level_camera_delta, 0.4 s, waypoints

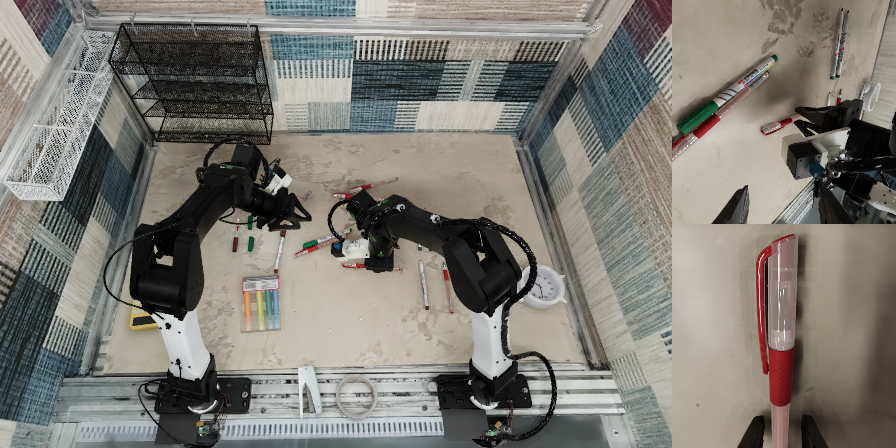R 114 965 447, 1 100 -1, 7 1 100, 23. L -78 844 505, 75 66 -1, 66 -75 3, 41. Camera 980, 1 86 51, 100 -1 0

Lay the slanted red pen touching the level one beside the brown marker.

R500502498500499500497 L500500500500501500501
